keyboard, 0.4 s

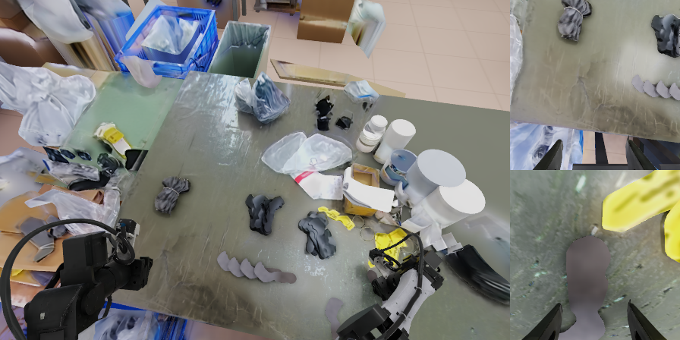R 440 944 128, 1 100 1, 93 -2 37, 59. L -291 654 147, 4 88 48, 100 0 -7, 55. Camera 963, 0 84 54, 100 0 0

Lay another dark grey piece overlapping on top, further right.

R> r1
